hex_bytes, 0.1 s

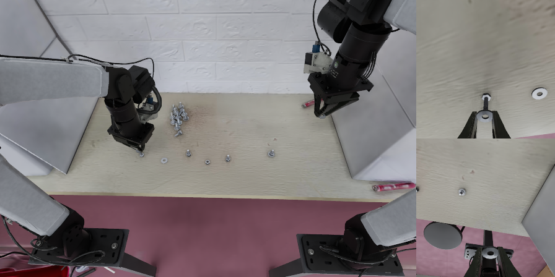R 255 363 338, 1 100 -1, 98 -1 20, 19. L -209 512 345, -4 100 1, 93 4 -36, 19. Camera 556, -1 81 59, 100 2 0

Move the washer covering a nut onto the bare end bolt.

800800800800800800D927FD8038167FC7E5804D96
